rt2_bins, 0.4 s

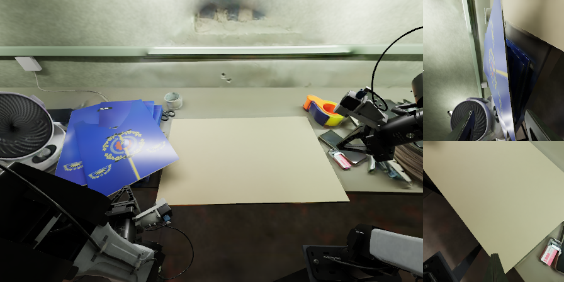R 218 -305 218, 32 47 -83, 80 -60 -3, 0. L 132 250 91, 95 25 -18, -18 -2 -98, 58. Camera -87 0 578, 66 4 -75, 4 -100 -2

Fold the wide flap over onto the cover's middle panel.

0 128 128 128 128 128 128 255 128 128 128 127 128 127 95
